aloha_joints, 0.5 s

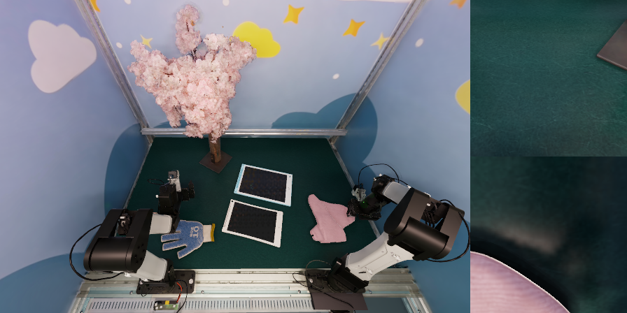R joints -36 102 60 -48 0 -25, 237 -482 26, 0 0 -100, -22 -98 1, 52. L joints -1 91 18 49 -4 -1, 373 316 77, 92 7 -39, 7 -100 -1, 95. Camera -56 70 799, 64 -1 -77, -1 -100 1
[-0.010, 1.593, 0.312, 0.863, -0.074, -0.022, 1.00, -0.632, 1.786, 1.048, -0.844, 0.005, -0.431, 0.55]

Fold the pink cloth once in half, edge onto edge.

[-0.010, 1.593, 0.312, 0.863, -0.074, -0.022, 1.00, -0.632, 1.797, 1.019, -0.820, 0.008, -0.426, 0.54]
